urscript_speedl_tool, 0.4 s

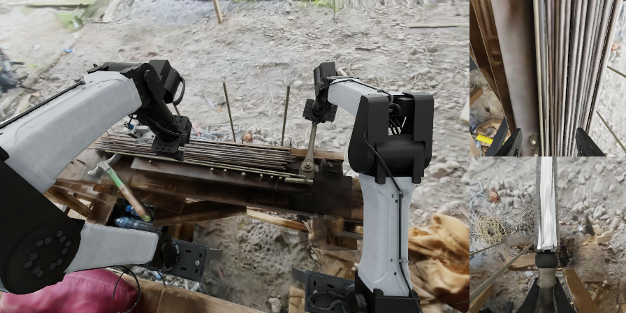R 253 617 463, 14 94 32, 94 -2 -35, 13. L -191 451 257, 1 100 1, 19 -1 98, 54. Camera 563, -9 89 45, 100 10 0

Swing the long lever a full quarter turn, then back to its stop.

speedl(in_tool([-0.001, 0.060, -0.011, 0.02, 0.06, 0.25]), a=5) # right
rq_move(255) # right
speedl(in_tool([0.000, -0.002, -0.053, 0.02, -0.01, 0.00]), a=5) # left
rq_move(1) # left
